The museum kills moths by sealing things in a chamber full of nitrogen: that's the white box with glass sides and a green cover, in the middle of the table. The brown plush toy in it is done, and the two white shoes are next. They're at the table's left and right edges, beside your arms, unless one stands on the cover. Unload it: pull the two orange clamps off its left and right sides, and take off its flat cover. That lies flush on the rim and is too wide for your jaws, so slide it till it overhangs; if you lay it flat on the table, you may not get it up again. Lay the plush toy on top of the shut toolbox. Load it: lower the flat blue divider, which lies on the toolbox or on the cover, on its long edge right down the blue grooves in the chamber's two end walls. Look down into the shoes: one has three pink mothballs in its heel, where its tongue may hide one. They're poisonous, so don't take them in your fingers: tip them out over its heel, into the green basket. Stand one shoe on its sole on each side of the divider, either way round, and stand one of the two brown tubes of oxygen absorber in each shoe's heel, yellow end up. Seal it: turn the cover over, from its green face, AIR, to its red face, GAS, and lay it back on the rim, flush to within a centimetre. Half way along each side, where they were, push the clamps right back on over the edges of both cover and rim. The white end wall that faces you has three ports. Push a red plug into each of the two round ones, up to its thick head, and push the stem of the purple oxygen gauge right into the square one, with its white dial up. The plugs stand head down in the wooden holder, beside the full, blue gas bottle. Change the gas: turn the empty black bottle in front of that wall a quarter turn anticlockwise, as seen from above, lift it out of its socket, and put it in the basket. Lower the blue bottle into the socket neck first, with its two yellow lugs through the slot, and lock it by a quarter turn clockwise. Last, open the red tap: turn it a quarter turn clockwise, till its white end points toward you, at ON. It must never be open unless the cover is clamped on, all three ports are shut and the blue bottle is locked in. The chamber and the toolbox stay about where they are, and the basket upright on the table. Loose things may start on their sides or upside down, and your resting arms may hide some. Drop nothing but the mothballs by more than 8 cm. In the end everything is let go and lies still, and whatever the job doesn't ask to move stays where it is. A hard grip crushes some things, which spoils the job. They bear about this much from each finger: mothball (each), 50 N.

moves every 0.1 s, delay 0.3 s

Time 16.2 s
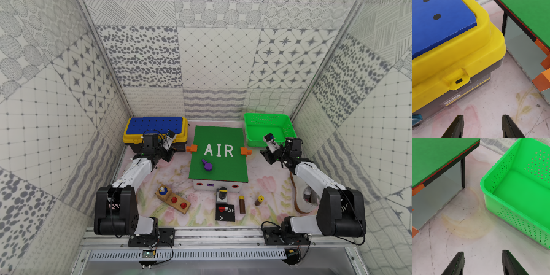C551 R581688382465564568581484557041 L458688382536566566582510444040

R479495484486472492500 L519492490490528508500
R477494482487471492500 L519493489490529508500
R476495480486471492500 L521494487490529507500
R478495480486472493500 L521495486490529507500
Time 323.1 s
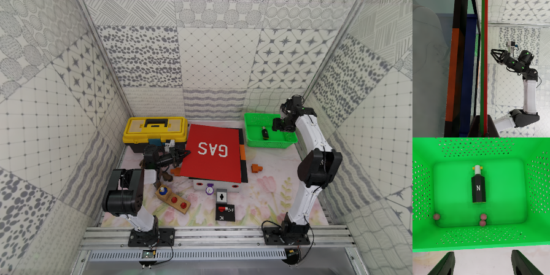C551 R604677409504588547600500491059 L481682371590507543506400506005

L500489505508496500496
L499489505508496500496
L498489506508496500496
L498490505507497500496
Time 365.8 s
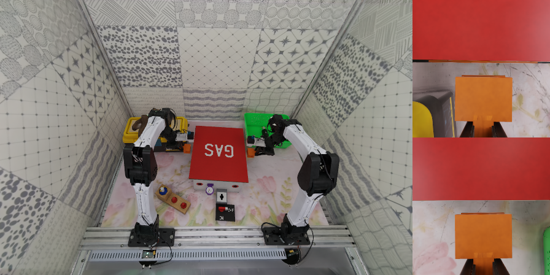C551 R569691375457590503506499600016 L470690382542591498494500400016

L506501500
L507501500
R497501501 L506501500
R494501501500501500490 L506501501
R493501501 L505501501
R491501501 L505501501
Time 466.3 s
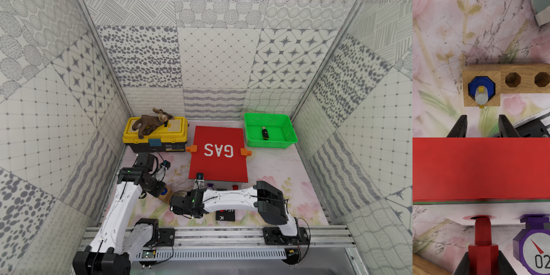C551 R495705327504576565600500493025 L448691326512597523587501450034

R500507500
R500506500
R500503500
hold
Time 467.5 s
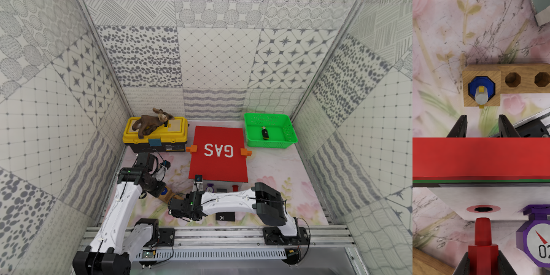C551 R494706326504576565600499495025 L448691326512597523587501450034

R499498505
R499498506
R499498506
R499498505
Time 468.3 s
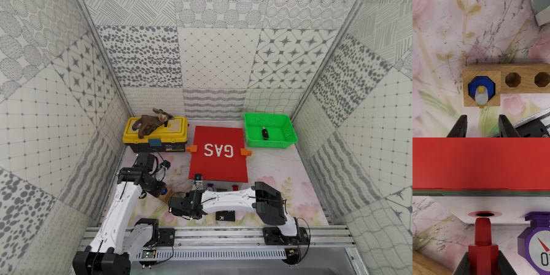C551 R494706327504576565600498495025 L448691326512597523587501450034

R499498504
R499498503
R499498502
R499498502
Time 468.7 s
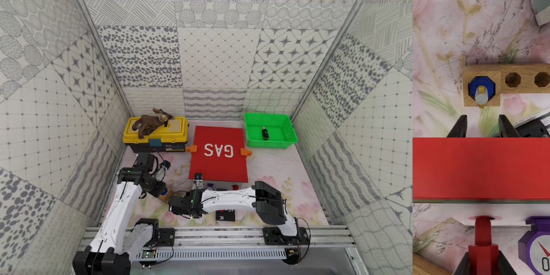C551 R494706328504576565600498495025 L448691326512597523587501450034

R499498502
R500500500500500500490
hold
hold
hold
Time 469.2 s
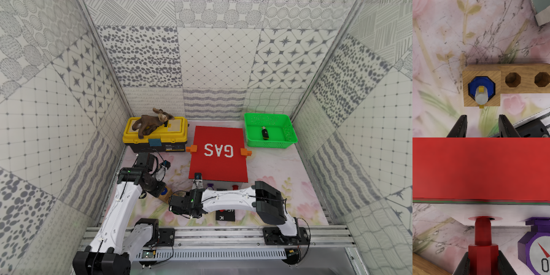C551 R494706328504576565600497496025 L448691326512597523587501450034

R499500503500501502490
R498500505500501503490
R499499508
R500499510
R500500512
R500500515
R501500516
R500500500500500500490
hold
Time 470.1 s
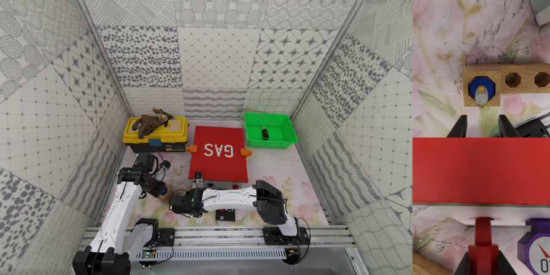C551 R494705328504577563600497497025 L448691326512597523587501450034

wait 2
R500501498502502501490
R500503496503504502490
R500504495504504503490
R500504492504503502490
R501505491503501500490
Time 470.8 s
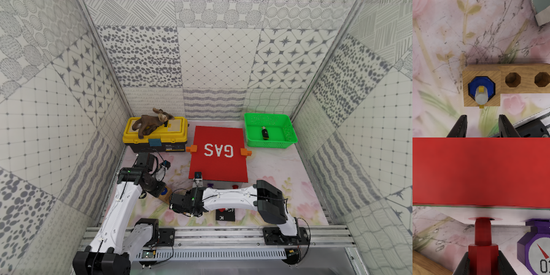C551 R494705328504578563600498497025 L448691326512597523587501450034

R502505490503500498490
R502505491503499497490
R503505493503499497490
R504505495502499496490
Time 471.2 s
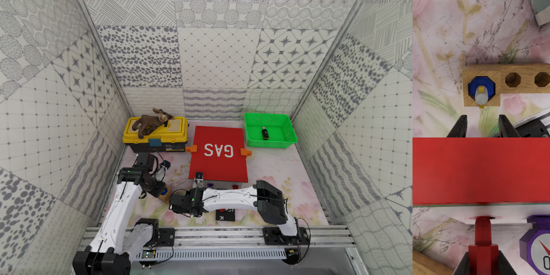C551 R493705327502578563600502494025 L448691326512597523587501450034

R504505495502499496490
R504505495502499496490
R504505495502499496490
R505506496502499496490
R505506499501500497490
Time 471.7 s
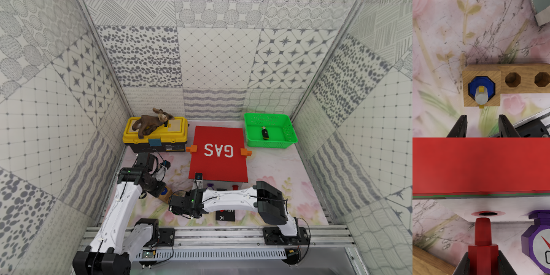C551 R492705327502577564600503494025 L448691326512597523587501450034

R504503500
hold
hold
hold
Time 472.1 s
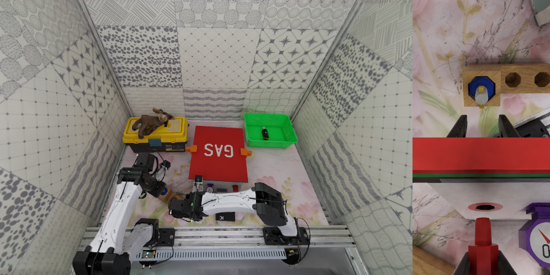C551 R494707325504576565600500495025 L448691326512597523587501450034

R499499502
R498498504499499500490
R499498505
R499498506
R498498505
R498498506
R498498506
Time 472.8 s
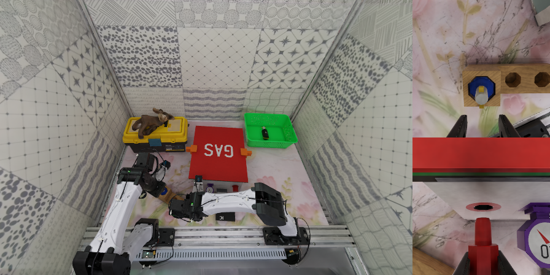C551 R494707325504576565600499495025 L448691326512597523587501450034

R498498507
R497498507
R497498507
R497498507
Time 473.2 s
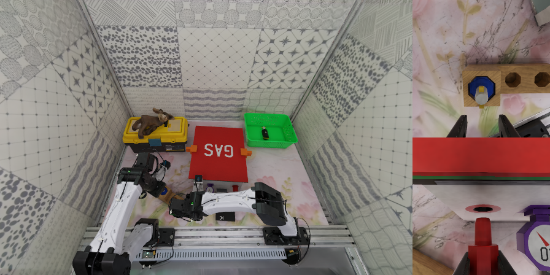C551 R494707326504576565600498495025 L448691326512597523587501450034

R497498507
R497498507
R497498507
R497498506
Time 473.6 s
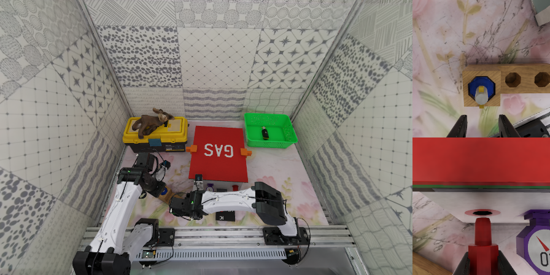C551 R494707327505576565600498495025 L448691326512597523587501450034

R497498504
R497498504
R497498504
R497498504
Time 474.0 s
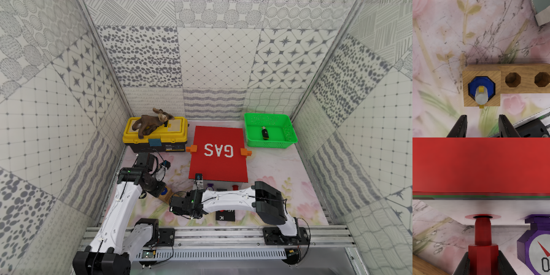C551 R494707328505576565600498495025 L448691326512597523587501450034

R497498503
R498498503
R498498503
R499497503
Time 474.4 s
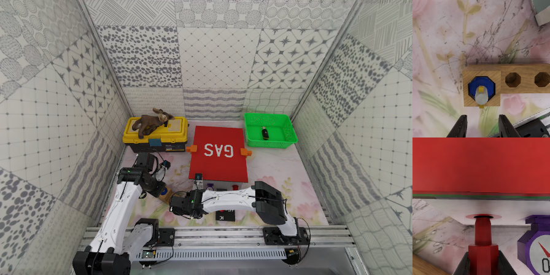C551 R494707328504576565600497497025 L448691326512597523587501450034

R499497503
R500500500500500500490
hold
hold
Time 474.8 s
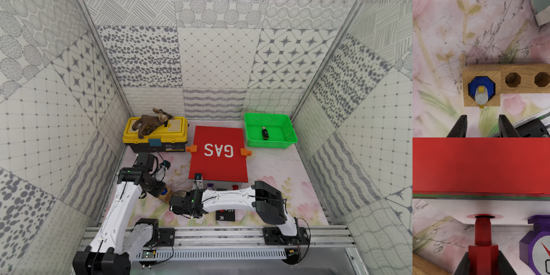C551 R494707328504577564600498497025 L448691326512597523587501450034

hold
R500498503501501501490
R500497505
R500497506
R500495508
R500493510
R500493513
R500493515
R501492517503502502490
R502492518503503502490
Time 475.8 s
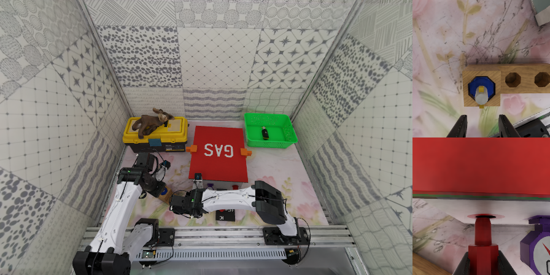C551 R494707328504578563600497497025 L448691326512597523587501450034

R502491521504504502490
R500500500500500500490
hold
hold
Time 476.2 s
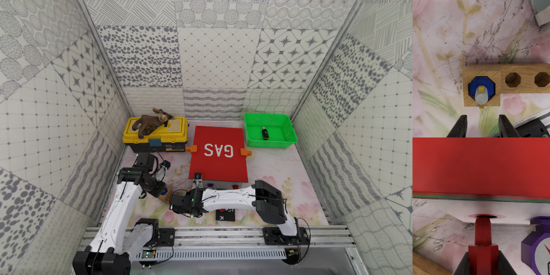C551 R494707328503579562600497498025 L448691326512597523587501450034

hold
R500500498
R500500495
R500500494
R501496493502502501490
R501492491505504502490
R500492491505503502490
R501492493505502501490
R502493494504501500490
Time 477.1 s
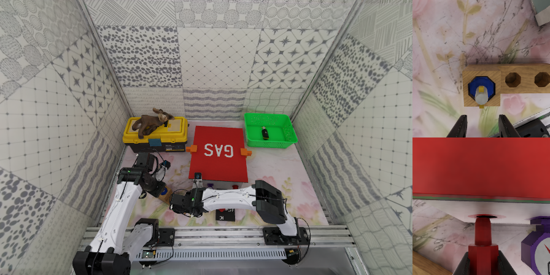C551 R494707328503579562600498497025 L448691326512597523587501450034

R502493494503500499490
R502493494503500499490
R502493494503500499490
R501494494
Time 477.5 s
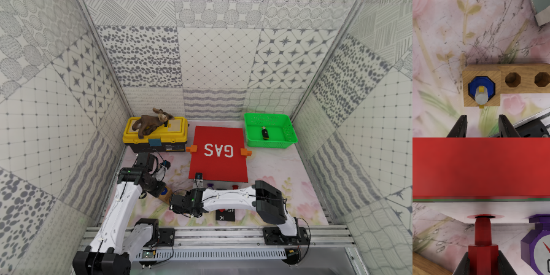C551 R493707328503578562600500495025 L448691326512597523587501450034

R500495494
R499497495
R498498496
R499499498
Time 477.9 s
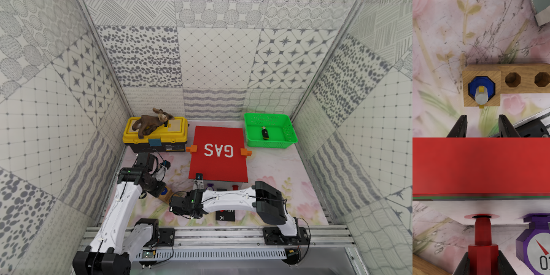C551 R494706327505576565600499494025 L448691326512597523587501450034

R499499499
R499499498
R499500498
R499500498
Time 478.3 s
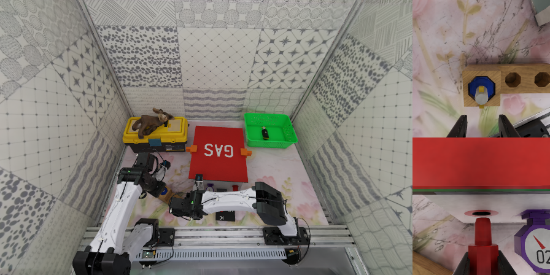C551 R494705326505576565600499494025 L448691326512597523587501450034

R499500499
R499500499
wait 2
R499499500
R498498500
R498498501
R499499502
R500500502
R501501502
R501501502
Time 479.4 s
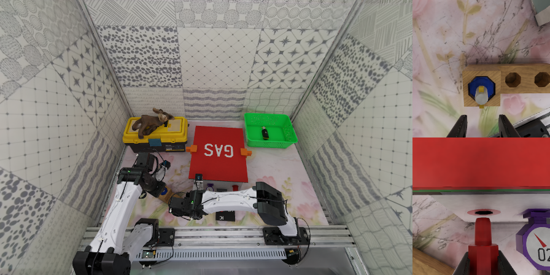C551 R493705326504576565600500494025 L448691326512597523587501450034

R501501502
R501501502
R501501502
R501501502
R501501502
R502501502
R502501502
R502501503
R502501504
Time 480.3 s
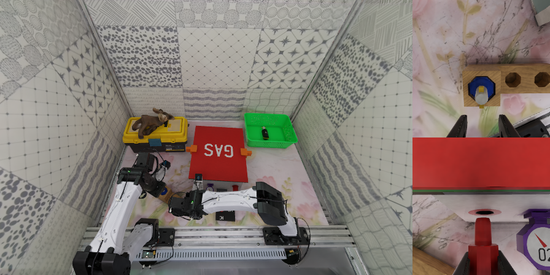C551 R493705326504576565600500495025 L448691326512597523587501450034

R502501505
R502501505
R502501504
R502501504
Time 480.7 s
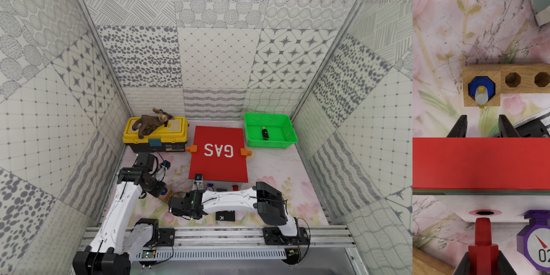C551 R493705327504576565600499495025 L448691326512597523587501450034

R502501504
R502501504
R502501505
R502501504
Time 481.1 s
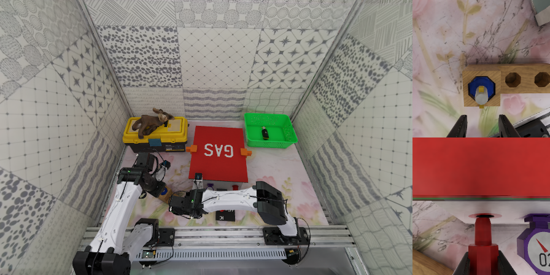C551 R493705327504576565600499495025 L448691326512597523587501450034

R502501505
R502501505
R502501505
R502501505
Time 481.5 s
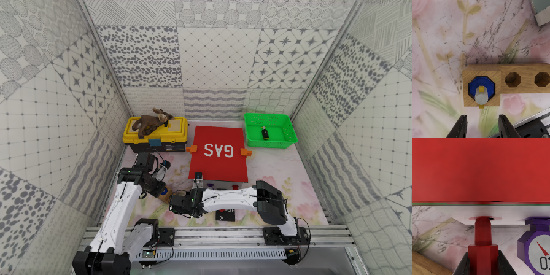C551 R494705328504576564600499495025 L448691326512597523587501450034

R501500505
R502500505
R502500505
R502501505
R501500503
